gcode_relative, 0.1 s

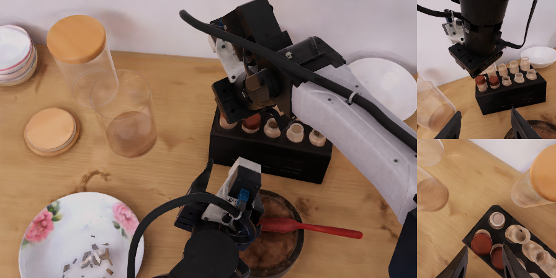R 461 -60 153, 46 17 -87, 35 -94 0, 38. L 311 -26 195, 91 -37 -18, -41 -88 -25, 54. Camera 41 42 799, 48 -7 -88, -14 -99 0

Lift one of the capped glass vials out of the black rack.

T1 G91 G1 X-0.3 Y1.5 Z-3.8 A0.0 B0.0 C0.0 S37.1
T2 G91 G1 X0.0 Y0.0 Z0.0 A0.0 B0.0 C0.0 S53.7
